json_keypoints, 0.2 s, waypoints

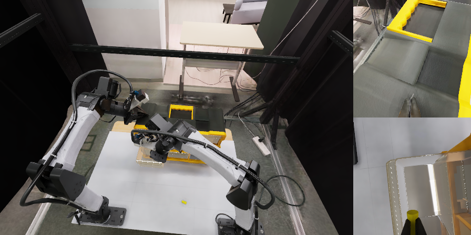R 211 95 228, 5 44 -90, 99 -12 -1, 4. L 351 148 327, 32 -75 -57, -93 -36 -4, 0. Camera -86 -14 859, 63 4 -77, 9 -100 2
{"right": {"points": [205.0, 41.7, 335.4, 198.6, 96.3, 228.0, 222.5, 93.5, 227.9]}, "left": {"points": [313.2, 238.4, 395.8, 341.8, 144.2, 326.5, 360.5, 151.4, 327.2]}}

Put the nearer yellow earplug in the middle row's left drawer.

{"right": {"points": [211.2, 48.7, 342.7, 206.9, 105.3, 236.5, 227.1, 103.0, 236.4]}, "left": {"points": [314.8, 238.3, 388.6, 342.0, 145.6, 316.7, 360.6, 152.9, 317.1]}}
